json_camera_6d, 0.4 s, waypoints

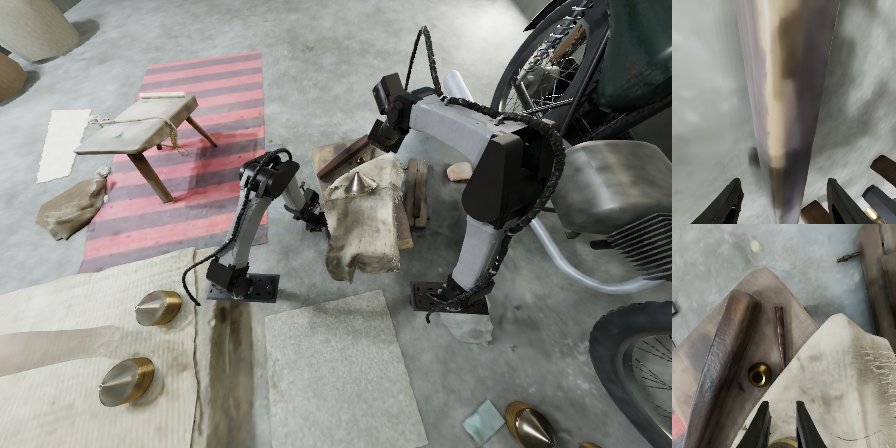R 149 -268 647, -2 -7 100, 89 44 5, 20. L -51 18 913, 52 38 77, 85 -32 -42, 61. Camera 884, -3 -40 -92
{"right": {"position": [0.149, -0.268, 0.647], "rotation": [0.445, -0.894, -0.054, 0.895, 0.443, 0.054], "gripper": 0.020}, "left": {"position": [-0.051, 0.018, 0.913], "rotation": [-0.084, -0.868, 0.489, 0.851, -0.318, -0.418], "gripper": 0.061}}

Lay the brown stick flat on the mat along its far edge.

{"right": {"position": [0.149, -0.268, 0.647], "rotation": [0.446, -0.894, -0.047, 0.894, 0.443, 0.057], "gripper": 0.021}, "left": {"position": [-0.044, 0.023, 0.924], "rotation": [-0.092, -0.868, 0.489, 0.851, -0.323, -0.413], "gripper": 0.051}}
